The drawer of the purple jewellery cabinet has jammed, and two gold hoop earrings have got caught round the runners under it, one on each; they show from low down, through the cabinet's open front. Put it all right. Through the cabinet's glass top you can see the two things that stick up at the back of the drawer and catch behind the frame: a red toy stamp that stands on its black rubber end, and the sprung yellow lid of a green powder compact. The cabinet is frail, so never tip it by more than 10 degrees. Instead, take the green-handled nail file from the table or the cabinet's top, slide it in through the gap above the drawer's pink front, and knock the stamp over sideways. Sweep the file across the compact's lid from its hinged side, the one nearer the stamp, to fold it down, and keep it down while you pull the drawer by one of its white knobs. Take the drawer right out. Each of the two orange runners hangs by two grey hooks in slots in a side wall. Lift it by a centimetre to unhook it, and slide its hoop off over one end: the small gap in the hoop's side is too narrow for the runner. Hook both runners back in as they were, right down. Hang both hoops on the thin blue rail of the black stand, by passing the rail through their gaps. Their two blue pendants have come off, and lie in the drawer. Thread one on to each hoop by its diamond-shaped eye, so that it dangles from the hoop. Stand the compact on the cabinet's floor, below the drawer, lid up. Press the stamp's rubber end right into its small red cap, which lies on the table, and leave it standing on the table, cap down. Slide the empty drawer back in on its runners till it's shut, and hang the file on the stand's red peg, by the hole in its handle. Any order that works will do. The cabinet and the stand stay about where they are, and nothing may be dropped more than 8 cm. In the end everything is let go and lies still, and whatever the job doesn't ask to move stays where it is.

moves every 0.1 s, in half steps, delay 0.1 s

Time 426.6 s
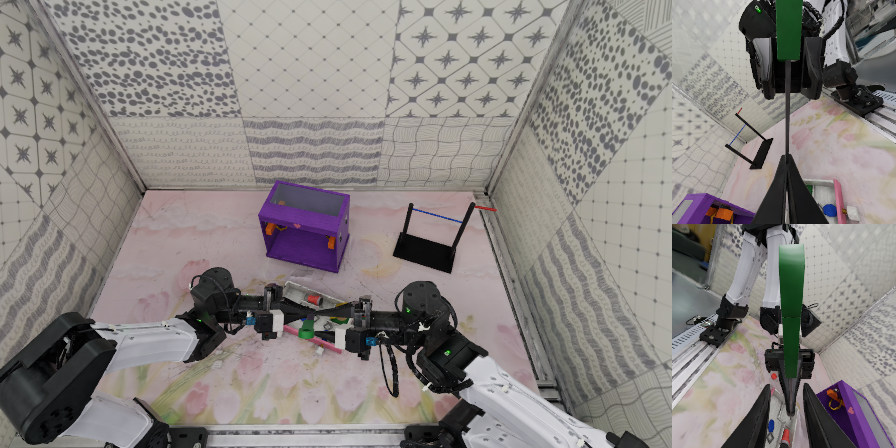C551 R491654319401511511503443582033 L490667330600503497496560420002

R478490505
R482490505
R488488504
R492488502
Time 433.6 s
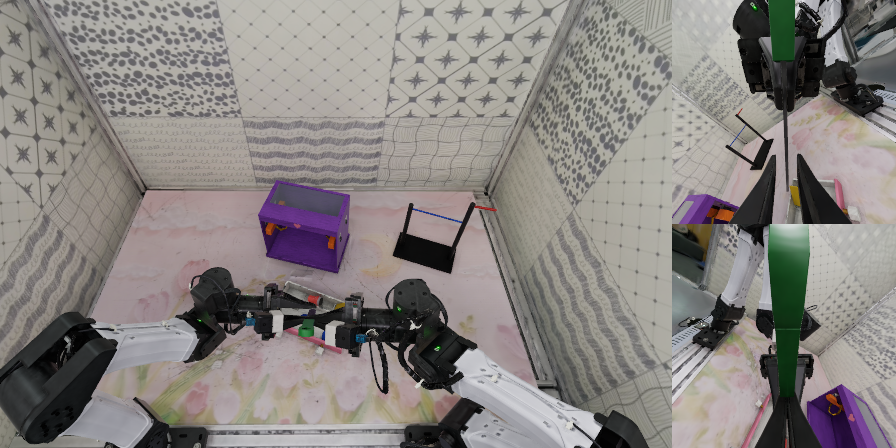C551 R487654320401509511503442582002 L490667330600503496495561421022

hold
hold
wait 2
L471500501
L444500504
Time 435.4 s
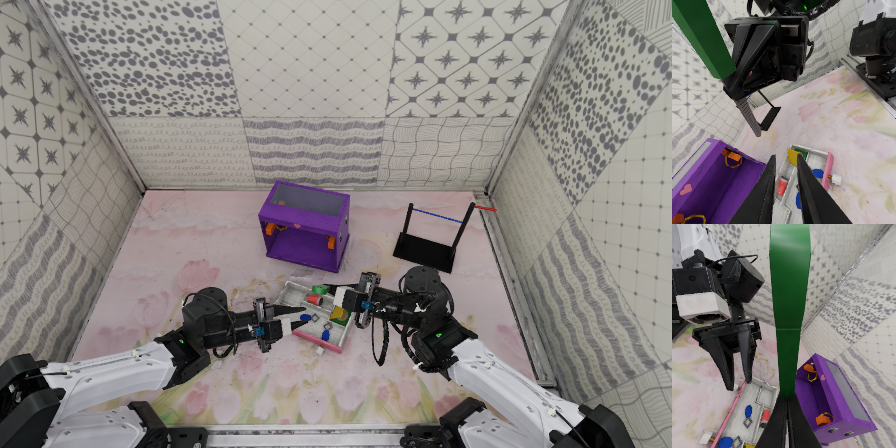C551 R495656339407509536526447581002 L486674332594519530515554417023

R553534569487540505498 L510520529489454514500
R550530564487538505498 L512512528492458511500
R557532563487538505498 L515508530492456511500
R561530563488540506498 L515508535493454513500
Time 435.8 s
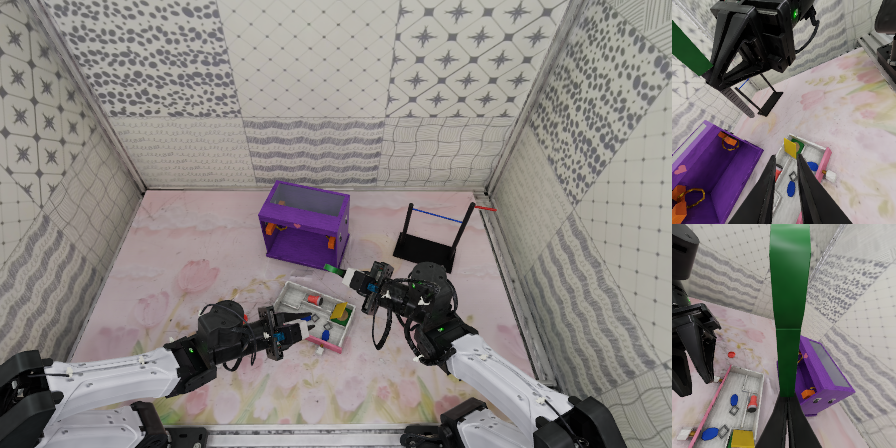C551 R502658350415510551541451577002 L488679332586529543524552418023

R561530559488536506498 L514506531494458510500
R565532557488538506498 L514506529494456510500
R571530556488538508498 L513510529492454511500
R566528550490536507498 L514506527494458510500
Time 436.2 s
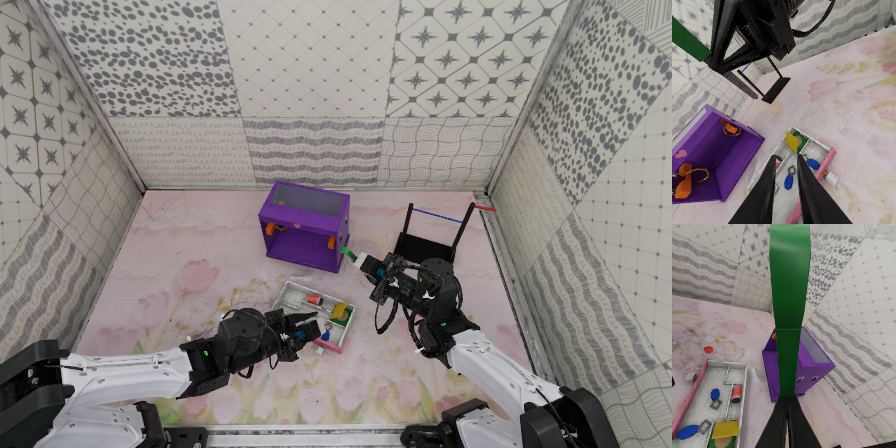C551 R511661359425511565555455571002 L492682333575537555533551421023

R571530547490538507498 L514506527494456510500
R575530545491540509498 L511508526495454512500
R574528541491538509498 L513508520494458510500
R581530540491538509498 L510510520495458512500
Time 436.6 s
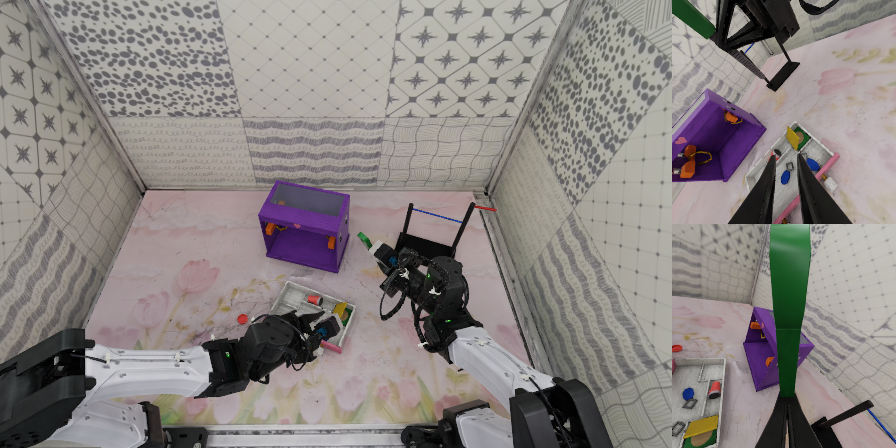C551 R521664367437512577568459561002 L495685335562544566543551426023

R584528538492540511498 L508514521493456513500
R578526534492536511498 L509512518495458512500
R581528531492538511498 L508514516493458513500
R586528528494538510498 L505516515494456514500
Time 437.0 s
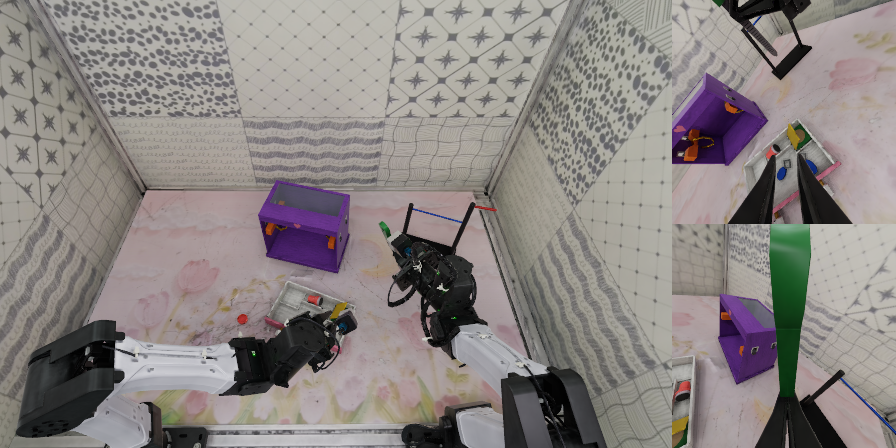C551 R532666373451512586579464550002 L499687337547550573552552432023

R583526523494538510498 L505516513496460513500
R588528518495538512498 L505518511494458514500
R590526515495540512498 L501522511495458516500
R585526513496538511498 L503518510495460516500
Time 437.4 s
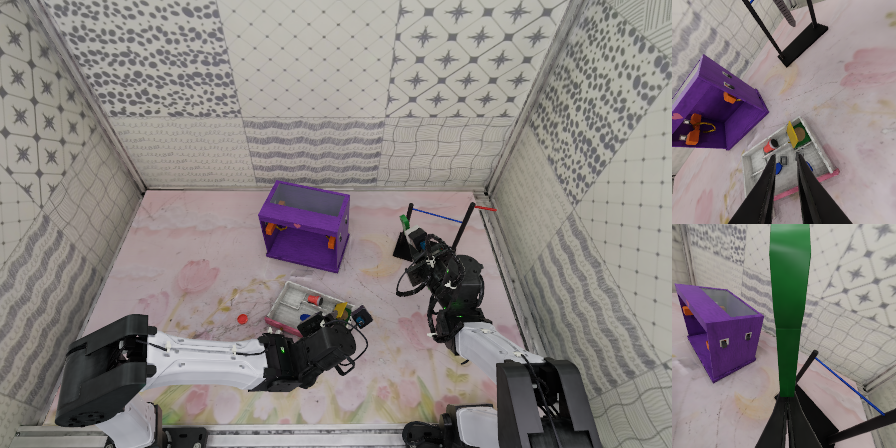C551 R544669378466513593588468536002 L503690339530555578560553439023

R588526509496538511498 L499520507496460518500
R593526507497540513498 L496520506494458519500
R589526502499538512498 L496518505496462518500
R591526499499538512498 L493520504497460520500
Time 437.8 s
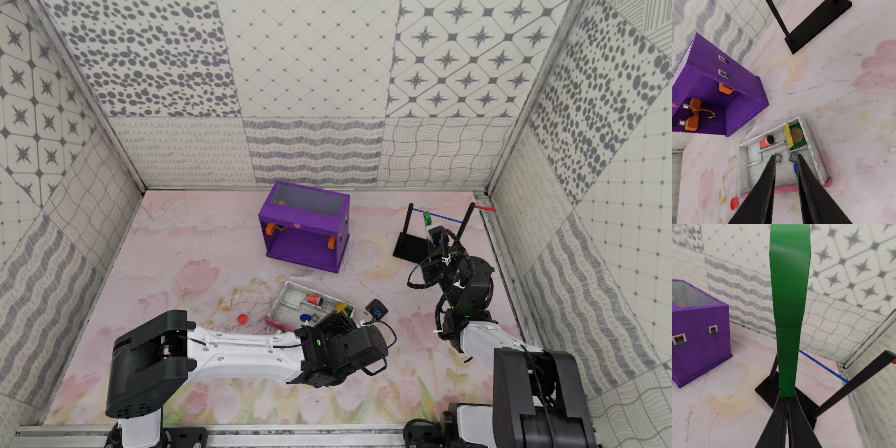C551 R557671381483513598594472520002 L507693340513560579567553448023

R593524493499538512498 L489522501497460524500
R590520492499538512498 L491520500498462523500
R590522488501538511498 L487522500497462524500
R590526483501540511498 L482522500496462527500
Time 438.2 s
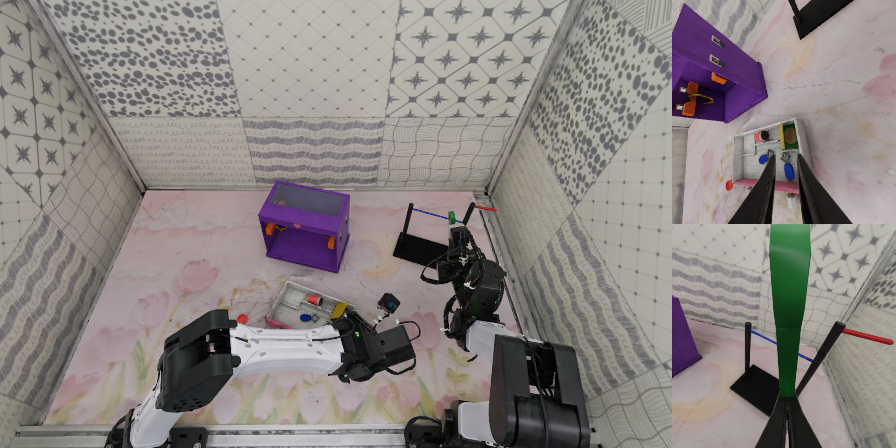C551 R571674381500513599597477503002 L511696341496564577572555457023

R587526481501538511498 L483516502497466526500
R588524475502538513498 L471522510499472525500
R592520473504540512498 L458528519499480525500
R587520472504538512498 L458526524500486522500
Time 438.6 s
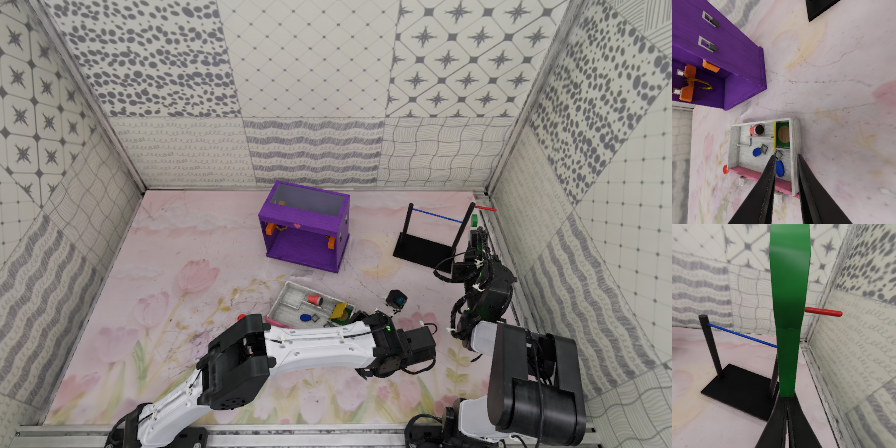C551 R584676380517514598597481486002 L514700342482566573575557466023

R588524482503536510498 L468516521502490517500
R584524493503534510498 L480506513504494512500
R566518498502526508498 L488500504505498509500
R551502517507520505498 L490498503505500509500
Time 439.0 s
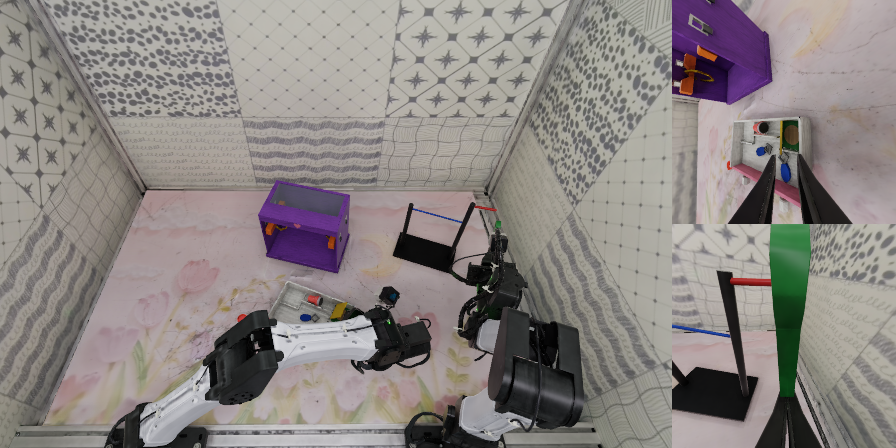C551 R596681378532516593594485471002 L510703345475566571574560470023

R539490527510512502498 L490498503505500509500
R535494534507510501498 L490498503505500509500
R528498520505508502498 L490498503505500509500
R523496515504508500498 L492498502505500509500
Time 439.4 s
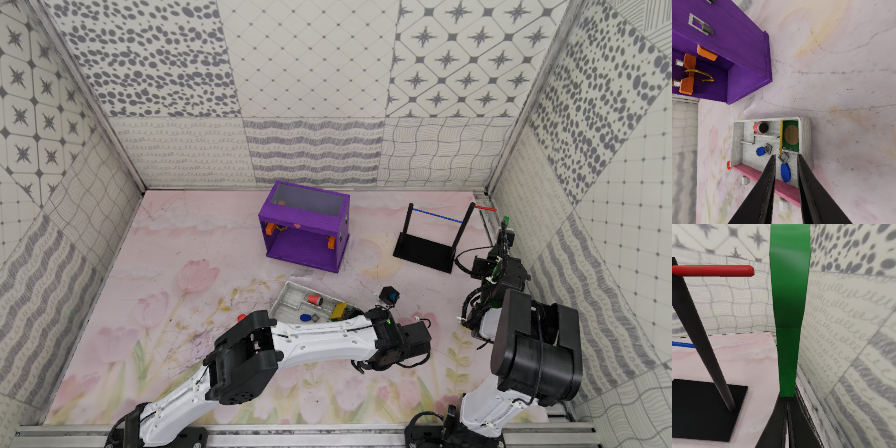C551 R601682383535516592593486467002 L510703345475566571574560470023

R520498512504508500498 L492498502505500509500
R521500514503508501498 L492498502505500509500
R518500513503506501498 L492498502504500507500
R517500512503506501498 L493498504504500507500
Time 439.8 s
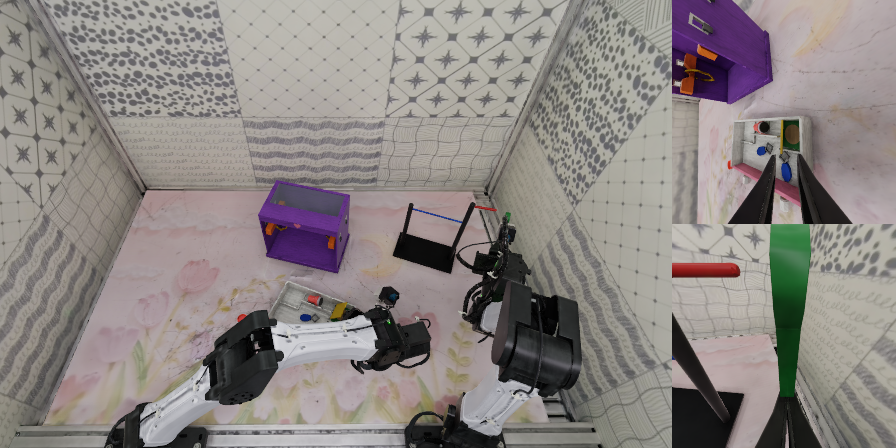C551 R603682386536515592593486466002 L510703345475566571573561470023

R517502512503506501498 L493498504504500507500
R516506510501506502498 L494498501504500507500
R514504506503506501498 L494498501504500507500
R512502501503506501498 L494498501504500507500
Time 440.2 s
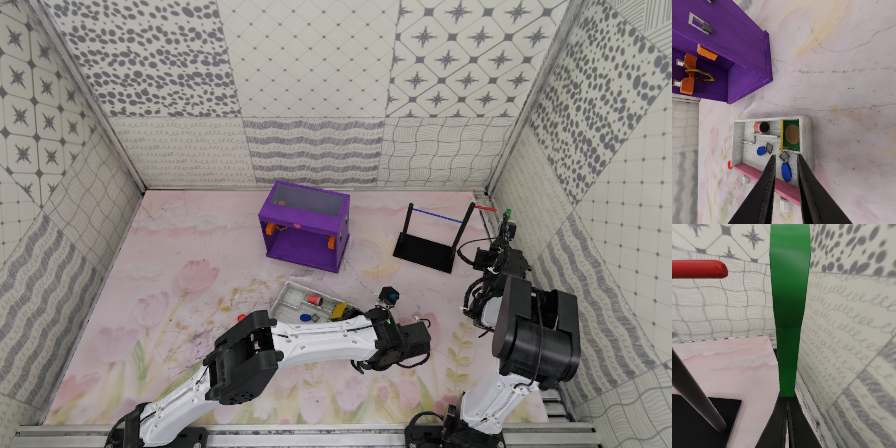C551 R604682389536514592593486466002 L509703345475566571573561470023

R510502497503506501498 L493498504504500507500
R511498495503506501498 L493498504504500507500
R509498495503506501498 L495498503505500506500
R509498495503506501498 L496500502505500506500
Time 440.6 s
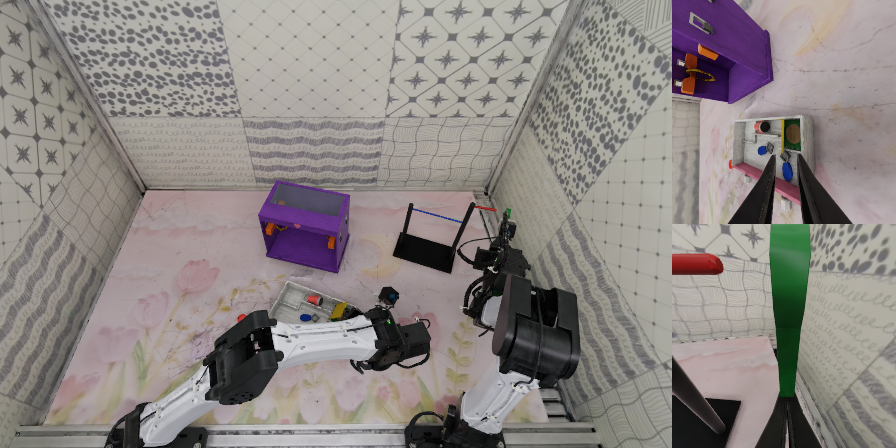C551 R604682389536515592593486466002 L509703345474566571573561470023

R509498495503506501498 L496500502505500504500
R509498495503506501498 L496500505503500505500
R509498495503506501498 L496500505
R509500495 L496500502
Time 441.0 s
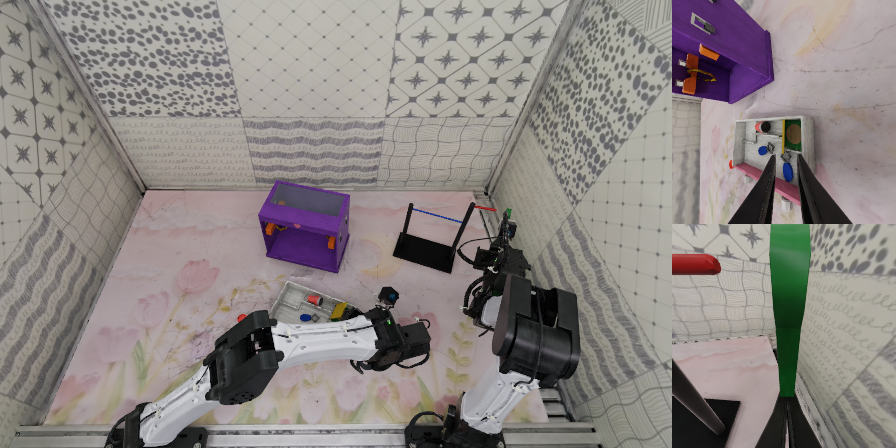C551 R604682389537514592593487465002 L509703345474565571573562470023

R505500497
R504504498
R504504498 L496500502
R504506498 L496500502
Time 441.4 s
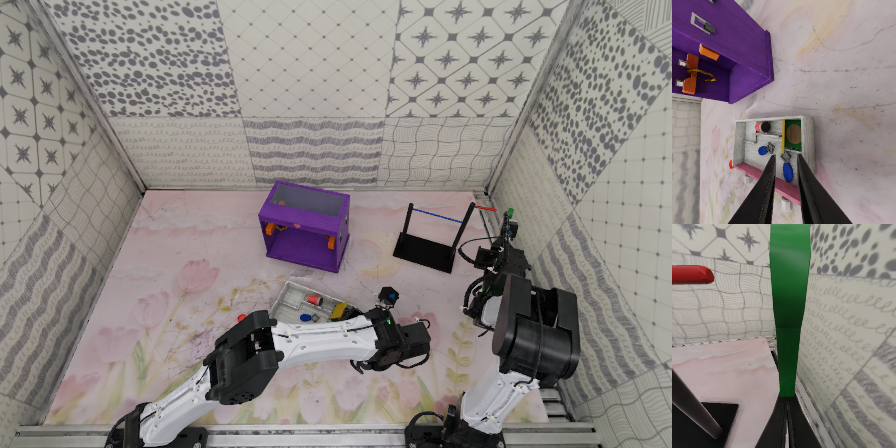C551 R605682389538513591592487463002 L509703345474565571573562470023

R502504499 L497500504
R501504497
R501504497
R501504497
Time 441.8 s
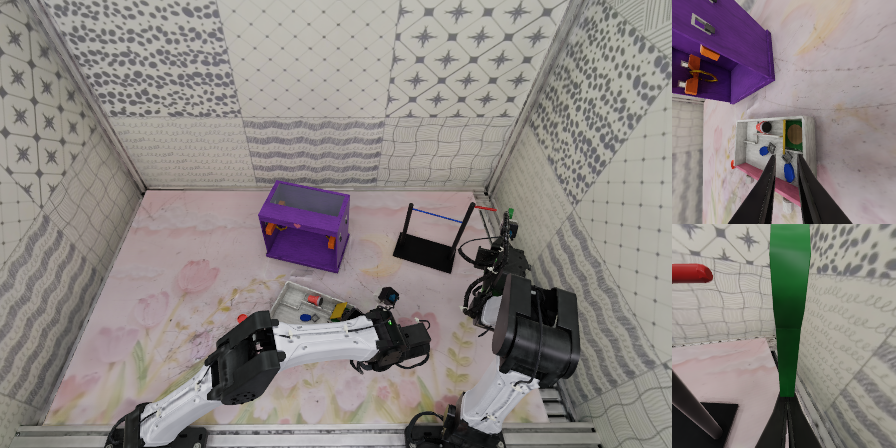C551 R605682389538513591592487463002 L509703345473564571572563470023

R501504497
R501504497
R501504497
R502504499
R497506499500508500498
R491506500499516498498
R487506502501522497498
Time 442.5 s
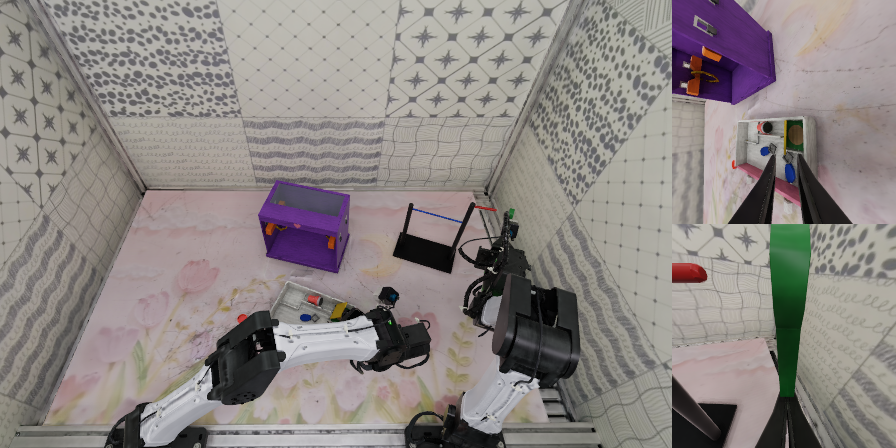C551 R606682389541513590591487461002 L509703345473564572571563471023

R481506503501522497498
R493504499501518497498
R504502495502514499498
R506498495502508499498
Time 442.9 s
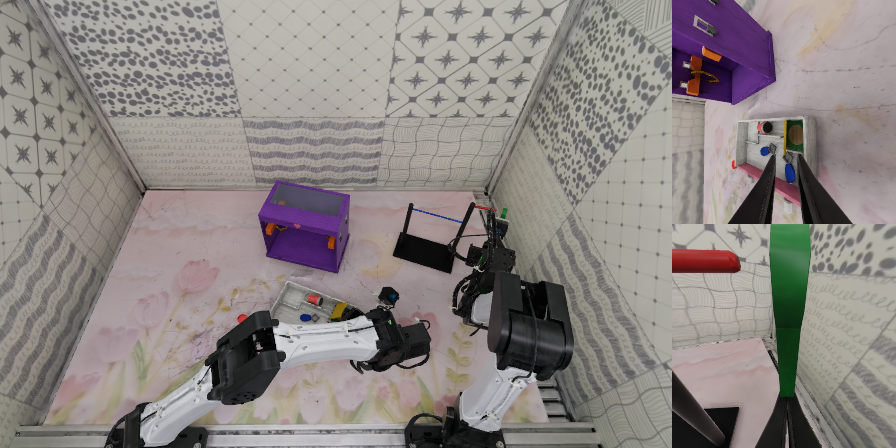C551 R603683389548512587587486454002 L509703345473564572571563471023

hold
hold
R496502500
R496502500
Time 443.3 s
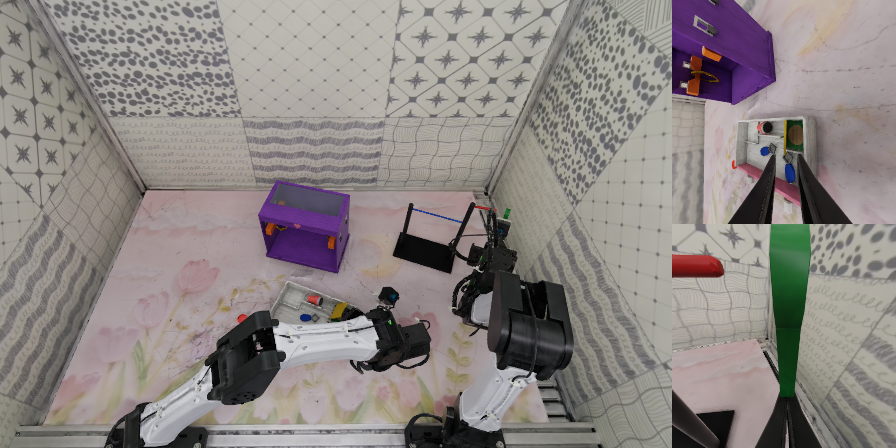C551 R604682389551512586586486451002 L509703345473564572571563471023

R496502502
R495504503
R496504502
R496504500
R496502500
R496502500
R496502500
R496502502
R498502501
R501502502
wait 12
R498496501
R498492501502500499498
R500494500
R500494500
R500494500
R500494500
R500494500
R500494500
R500494500
R500496500
R500496500
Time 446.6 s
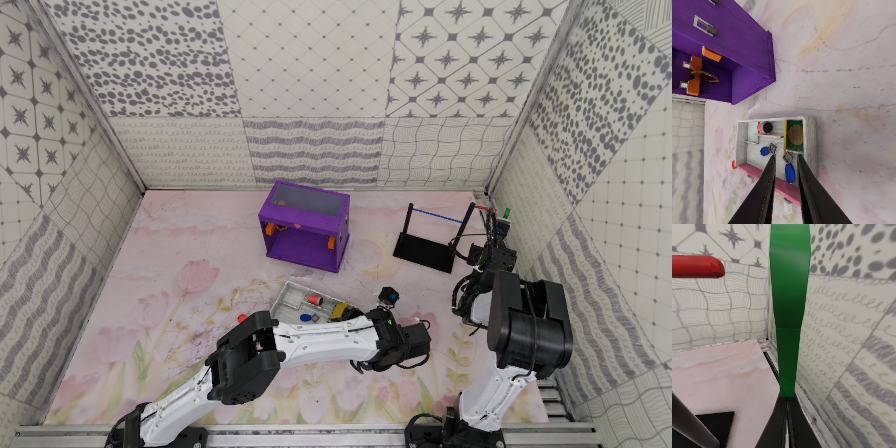C551 R604682389551511586586486451002 L509703345473564572571563471023

R500496500
R500496500
R500496500
R500496500
R500496500
R500496500
R500496500
R500496500
R491496505502494499498
R482496509503486501498
R475496513503482501498
R469498514501478502498
R465498515501476502498
R464498514501476502498
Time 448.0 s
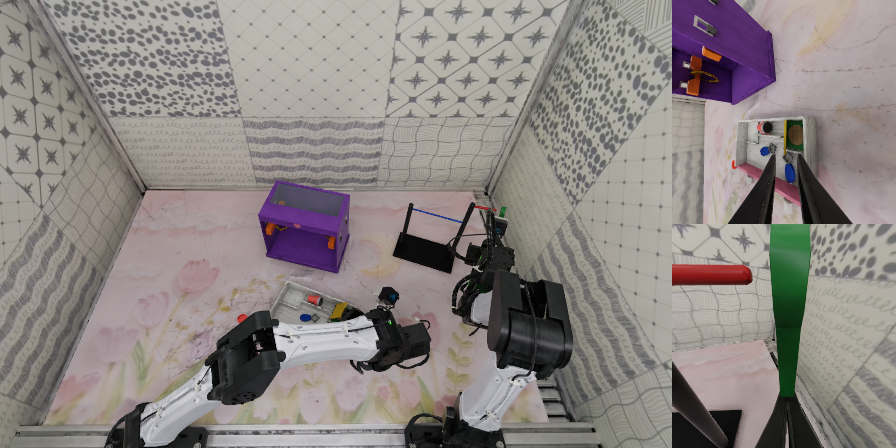C551 R601682391544511589589487457002 L509703345473564572571563471023

R466498513501476502498
R468498512501478502498
R471498508501480502498
R472498507501482502498
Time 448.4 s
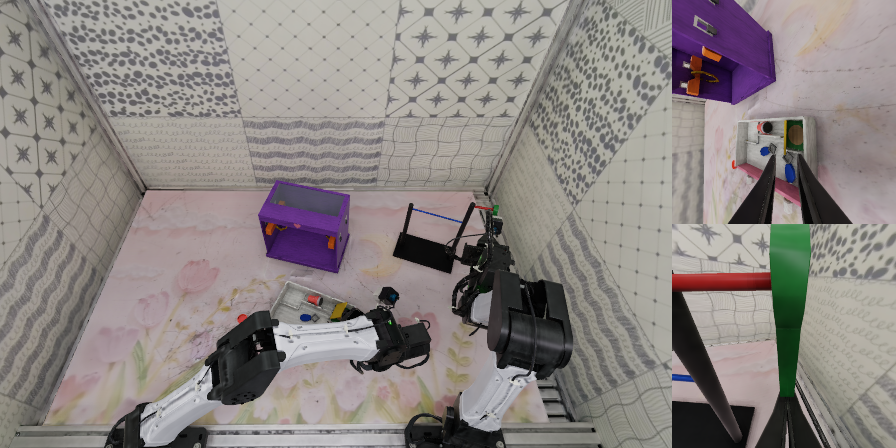C551 R597682393535511593593488466002 L509703345473564572571563471023

R474498506501482502498
R474498506501482502498
R479498504501486502498
R484496504503490501498
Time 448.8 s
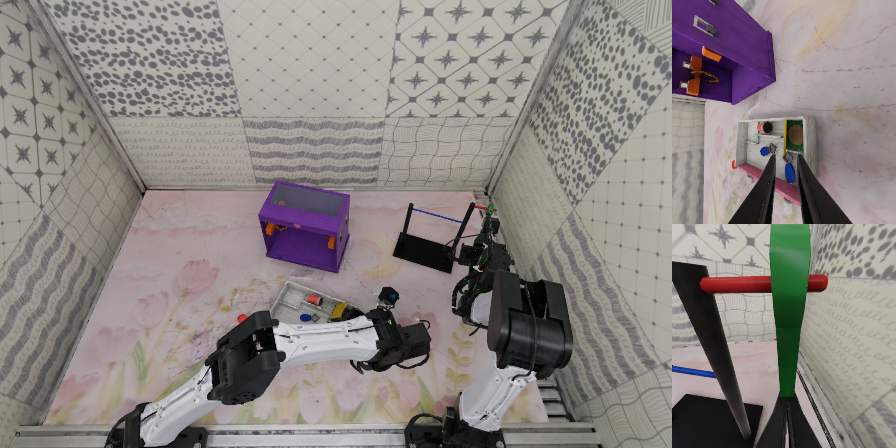C551 R594682394529512595595489473002 L509703345473564572571563471023

R487496502503492501498
R491496500502494499498
R491494500502494499498
R491494500502494499498
R491496500502494499498
R491494500502494499498
R491494500
R492494502
R492494502
R492494502
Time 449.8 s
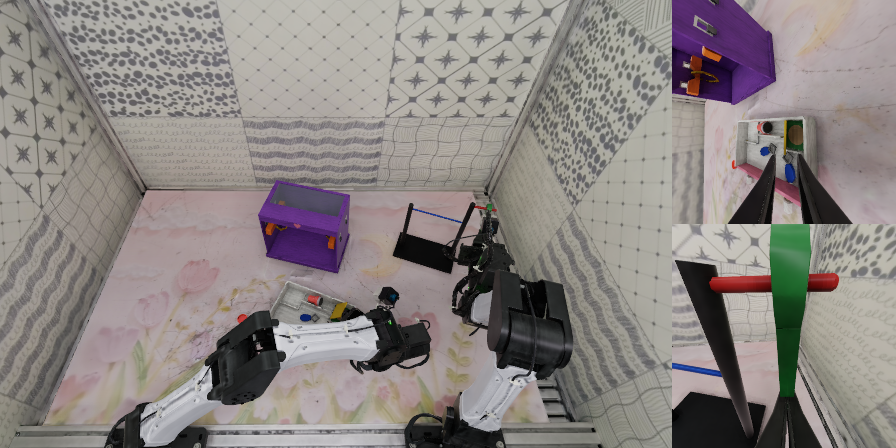C551 R594682394527512596596489474002 L509703345473564572571563471023

R492494502
R494494501
R494494501
R496494500
R496494500
R497494499
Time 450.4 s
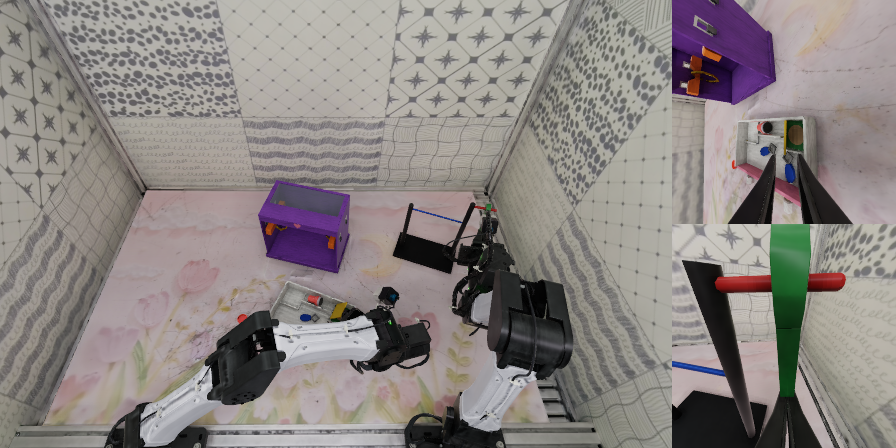C551 R593682394526512596596489476002 L509703345473564572571563471023

R497494499502498499520 L495510512501502502493
R497494499502498499520 L492520524501506502493
R497496499502500499515 L489528535502508504495
L484528544502508504500
